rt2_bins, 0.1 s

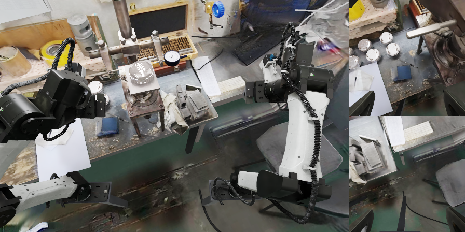R 271 -350 310, 46 1 -89, 2 -100 0, 94. L 230 214 345, 70 0 -72, -3 -100 -3, 94. Camera -100 -38 847, 48 -3 -88, -2 -100 2

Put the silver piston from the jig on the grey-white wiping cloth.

0 128 128 128 128 128 128 0 129 117 129 129 124 130 0
